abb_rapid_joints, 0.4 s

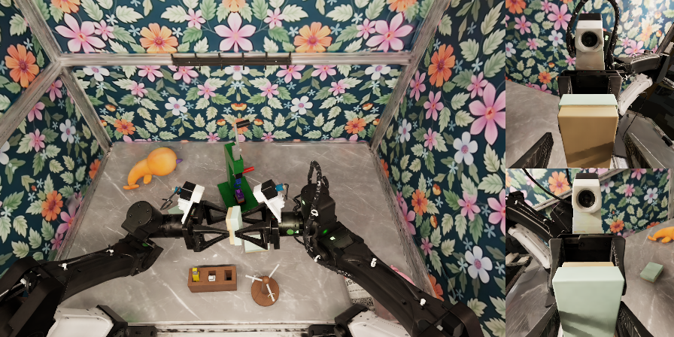R joints 30 62 39 11 -57 12, 197 -32 285, 5 99 -13, 92 -9 -37, 52. L joints -33 78 30 61 59 -34, 199 5 287, -4 -99 11, -92 8 37, 68. Camera -125 -60 885, 64 0 -77, -1 -100 -1
T_ROB_R: MoveAbsJ [29.8,62.1,38.7,10.6,-57.3,11.6], vmax, fine, tool0;
T_ROB_R: g_MoveTo 51.9;
T_ROB_L: MoveAbsJ [-32.7,77.7,29.8,61.4,59.1,-34.2], vmax, fine, tool0;
T_ROB_L: g_MoveTo 68.4;

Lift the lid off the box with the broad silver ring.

T_ROB_R: g_MoveTo 49.5;
T_ROB_L: MoveAbsJ [-32.7,78.0,29.8,61.4,59.1,-34.2], vmax, fine, tool0;
T_ROB_L: g_MoveTo 58.9;
